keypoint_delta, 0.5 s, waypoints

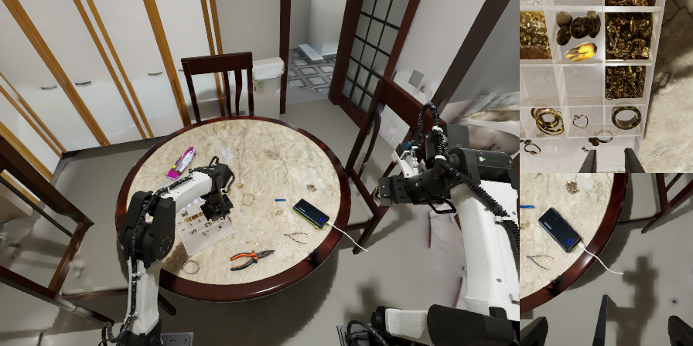R 344 490 377, -4 89 46, 100 2 4, 94. L -164 761 486, 2 100 4, 85 -4 52, 22. Camera 799, -1 72 69, 100 2 0

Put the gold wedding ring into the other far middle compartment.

R500500500495500500504500500 L502524501498503489490499484
